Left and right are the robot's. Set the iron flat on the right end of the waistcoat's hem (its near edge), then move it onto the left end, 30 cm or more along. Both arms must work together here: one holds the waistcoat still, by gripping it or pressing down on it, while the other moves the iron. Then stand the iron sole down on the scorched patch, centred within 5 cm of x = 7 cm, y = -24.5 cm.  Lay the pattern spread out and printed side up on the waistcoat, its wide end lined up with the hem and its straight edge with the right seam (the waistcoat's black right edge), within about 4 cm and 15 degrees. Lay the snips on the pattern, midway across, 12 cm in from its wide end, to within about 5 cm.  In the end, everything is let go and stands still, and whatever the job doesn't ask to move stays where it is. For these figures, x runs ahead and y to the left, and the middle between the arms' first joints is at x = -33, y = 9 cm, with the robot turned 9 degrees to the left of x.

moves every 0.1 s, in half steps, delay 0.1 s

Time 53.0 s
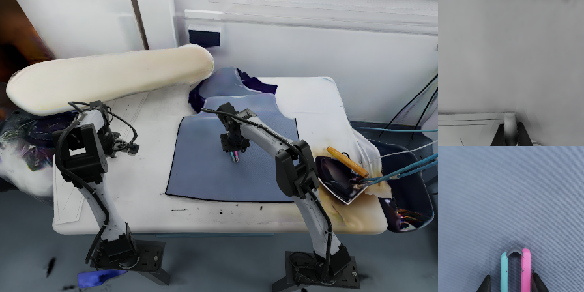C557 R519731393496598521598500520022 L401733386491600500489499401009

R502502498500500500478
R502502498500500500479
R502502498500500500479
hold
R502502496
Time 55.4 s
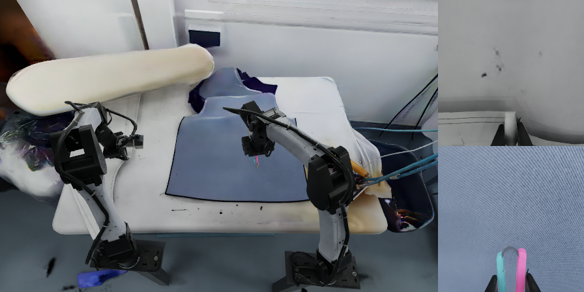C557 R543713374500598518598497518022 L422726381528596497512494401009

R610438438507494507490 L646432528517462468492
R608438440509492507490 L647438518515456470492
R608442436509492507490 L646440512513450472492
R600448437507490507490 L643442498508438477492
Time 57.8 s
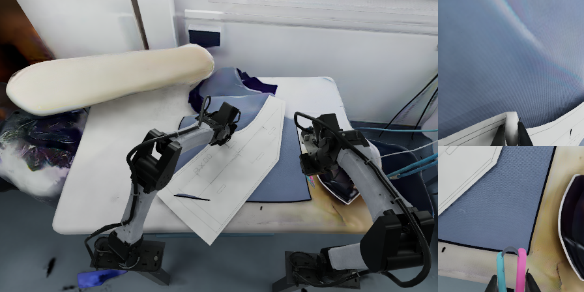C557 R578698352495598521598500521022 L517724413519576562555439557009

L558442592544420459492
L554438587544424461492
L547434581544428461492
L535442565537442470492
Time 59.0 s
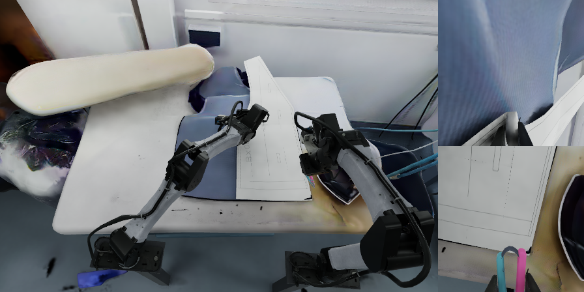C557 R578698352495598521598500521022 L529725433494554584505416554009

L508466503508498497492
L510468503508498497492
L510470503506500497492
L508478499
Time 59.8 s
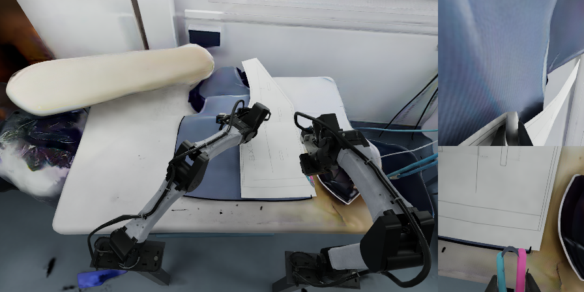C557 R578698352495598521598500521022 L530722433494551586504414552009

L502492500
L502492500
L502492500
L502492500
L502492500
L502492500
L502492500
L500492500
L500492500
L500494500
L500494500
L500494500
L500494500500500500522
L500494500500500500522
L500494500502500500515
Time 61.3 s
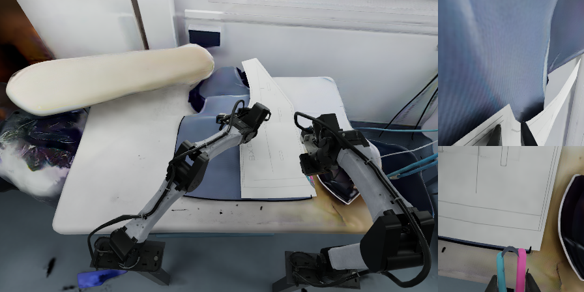C557 R578698352495598521598500521022 L530722433494552585504415552029

L500492502
R491508509 L499488492
R484516518 L498482484
R462538542 L494466462
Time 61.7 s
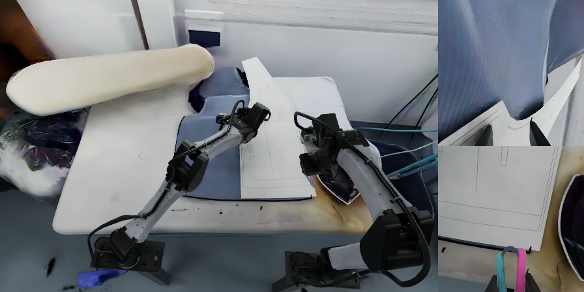C557 R578699353495598520598501520022 L530721432494552585504415552029

R443552565 L490454447
R428568578 L461446436500504498500
R427574583 L434442435498508496500
R439580567 L401452441494516497500
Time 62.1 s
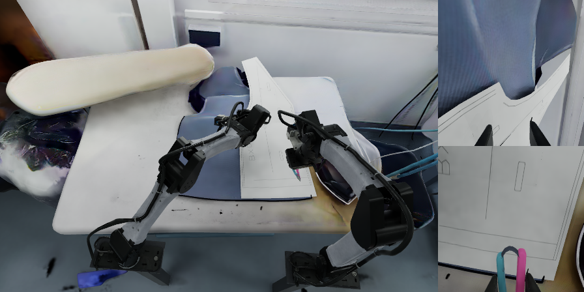C557 R567710366494598520597501523022 L526712421498551586505414551029

R455584549 L388464448490524497500
R476578523 L372480454486530500500
R490574505 L368488456484532502500
R499566488 L387492456484534502500
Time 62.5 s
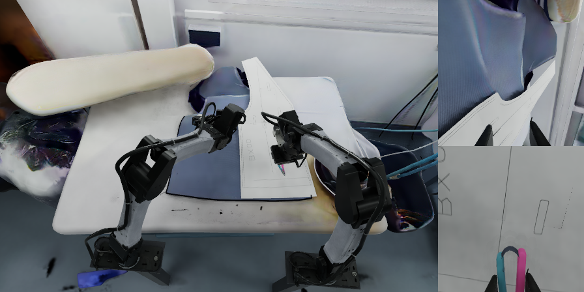C557 R561721375493597524598502521022 L505701412508554584507416553029

R502564478494502497490 L407494456486536500500
R502552480494500497490 L438502467490530499500
R502540480494500497490 L459512474490526501500
R500530480494500497490 L484522484492518501500
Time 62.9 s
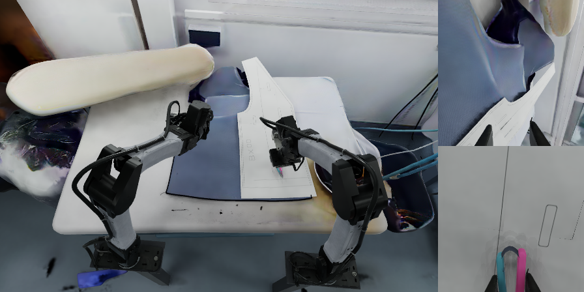C557 R562727374493597523598502520022 L491696407519556581513417554029

R500526482494500497490 L493528491492512501500
R500524482494500497521 L498528496492506501500
R500524482496500496521 L494526499494504501500
R500520482496500496516 L492526501
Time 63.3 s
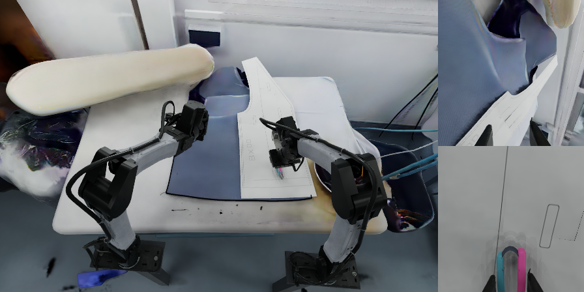C557 R562728374494597523598502520041 L492696406523557579515418555029

R500518484 L490526501
R501500490 L492522501
R501486494 L496518500
R503452492 L498514500
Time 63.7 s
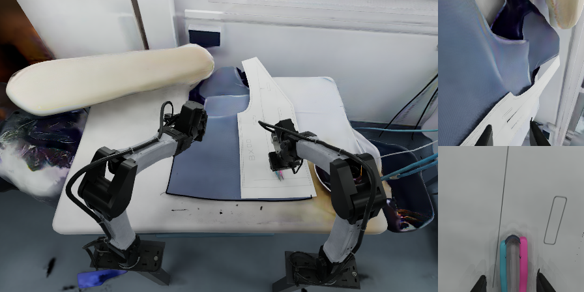C557 R562729372495598520598501520041 L491698405523558578516418555029

R505420491 L498512500
R514382484510500503500 L498512500
R524354477519500506500 L500510500
R536356462519500506500 L500510502
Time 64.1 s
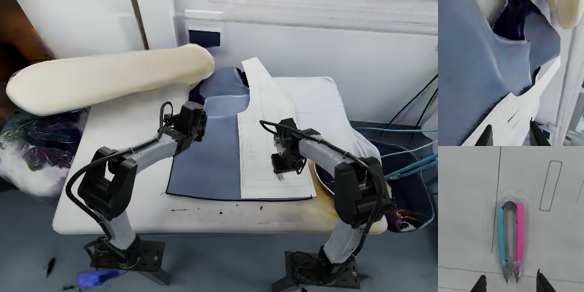C557 R564719364497599514598500520041 L491698405523558578516418556029

R543374455517500504500 L500508502
R536408464513498505500 L500508502
R525432473510496503500
R513460487506496503500
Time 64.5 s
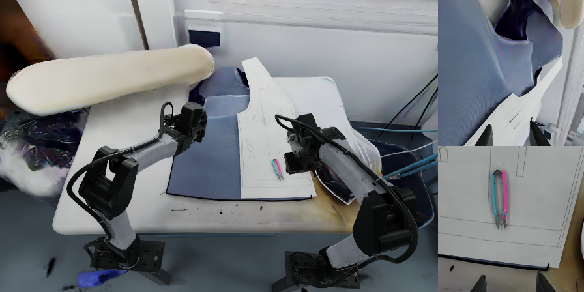C557 R570704356497598519598500519041 L491699405523559578516419556029

R506472495506496503500
R502478500506496503500
R502478500506496503500
R502478500506496503500
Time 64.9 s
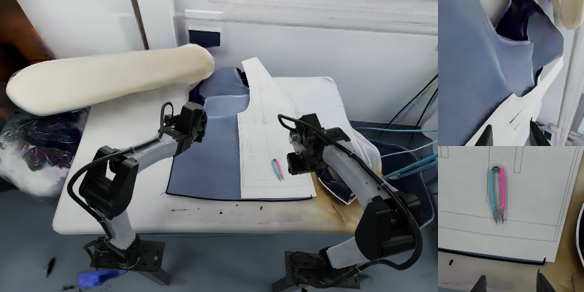C557 R571704356497598519598500519041 L490699405523559578516419556029

R502478500506498503500
R502482500
R500488500
R498494502
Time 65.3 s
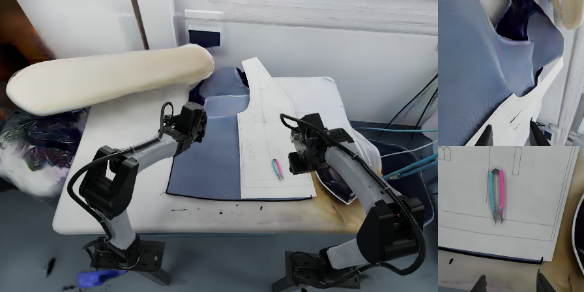C557 R572702355496598521598499520041 L490699405523559578516419556029

R498496502
R498496502
R498496502
R498496502
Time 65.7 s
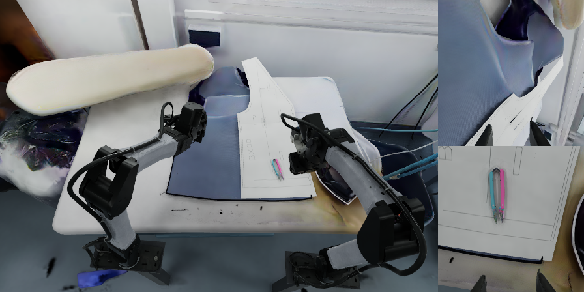C557 R572702355496598521598500520041 L491699405523559578516419556029

R498496502
R498496504
R498496502
hold
hold
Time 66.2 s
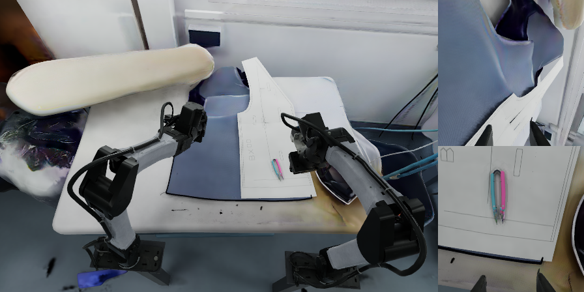C557 R571701356495598521598500520041 L490699405523559578516419556029

hold
hold
hold
hold
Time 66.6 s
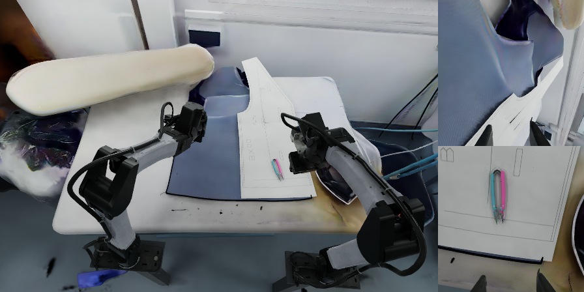C557 R571701356495598521598500520041 L490699405523559578516419556029

hold
hold
hold
hold
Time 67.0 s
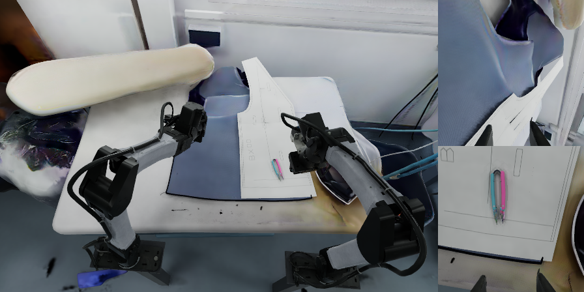C557 R571701356495598521598500520041 L490699405523559578516419556029

hold
hold
hold
hold
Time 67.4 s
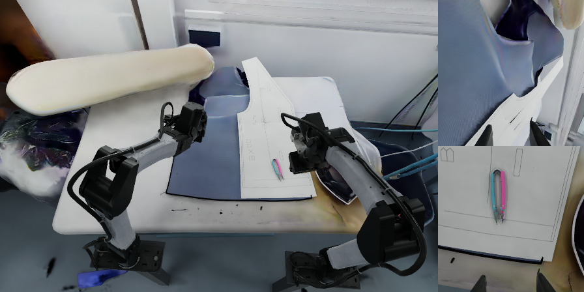C557 R571701356495598521598500520041 L490699405523559578516419556029

done
